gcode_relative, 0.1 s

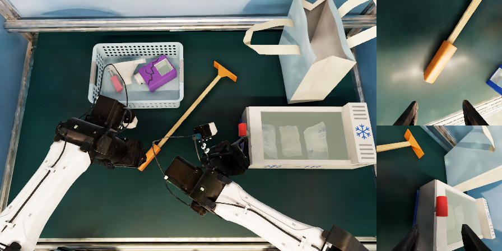R 312 -117 153, 75 -48 -45, -1 -70 72, 54. L 283 159 109, -3 -27 -96, -12 -95 28, 56. Camera 150 -1 853, 29 1 -96, 0 -100 -1

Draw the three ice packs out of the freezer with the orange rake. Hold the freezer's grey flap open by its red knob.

T1 G91 G1 X0.0 Y0.0 Z0.0 A0.0 B0.0 C0.0 S53.6
T2 G91 G1 X-1.2 Y-0.2 Z-3.3 A1.4 B-2.3 C-3.2 S55.7
